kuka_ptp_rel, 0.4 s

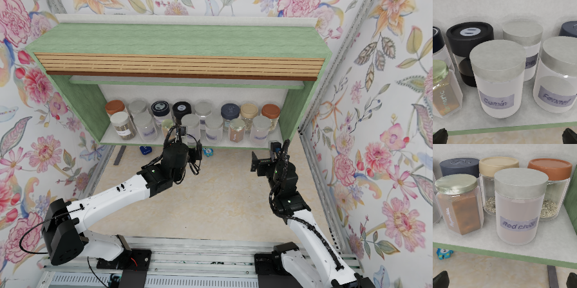R joints 14 52 36 6 6 1, 344 -240 273, 97 13 -19, 13 -99 0, 94. L joints -46 82 65 -3 -40 -13, 374 72 299, 96 -8 -26, -8 -100 -1, 94. Camera -116 -58 891, 63 2 -78, 3 -100 0

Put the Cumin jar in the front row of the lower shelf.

R: GRIP(94.6)
L: PTP_REL {A1 -2.13, A2 -1.91, A3 -1.47, A4 -0.88, A5 -1.68, A6 -0.80}
L: GRIP(94.5)
